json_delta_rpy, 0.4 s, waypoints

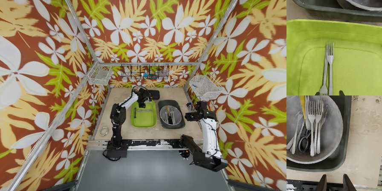R 183 -334 203, 36 3 -93, 9 -100 0, 25. L 352 50 119, 2 -36 -93, -100 -9 2, 29. Camera -119 64 893, 63 0 -78, -1 -100 0

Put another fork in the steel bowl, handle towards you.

{"right": {"rotation": {"roll": -0.4, "pitch": 0.0, "yaw": -0.5}}, "left": {"position": {"x": 1.4, "y": -11.6, "z": -21.4}, "rotation": {"roll": -0.1, "pitch": 0.0, "yaw": -0.2}, "grip": 0.30}}
